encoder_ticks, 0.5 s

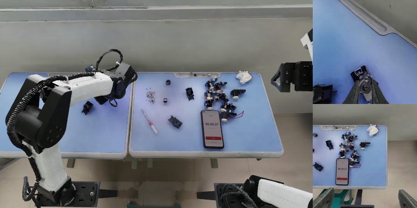R joints -13 77 98 -83 -5 -11, 275 -360 300, 47 -2 -88, -1 -100 1, 94. L joints -26 118 73 -38 -47 -69, 398 254 32, 39 62 -68, 76 -63 -14, 18. Camera 2 -1 703, 45 1 -89, 1 -100 0
1895,2922,3161,1098,1988,1918,94,1755,3388,2878,1614,1516,1258,18

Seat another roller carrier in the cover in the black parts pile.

1895,2922,3161,1098,1988,1918,94,1755,3389,2880,1611,1516,1252,29
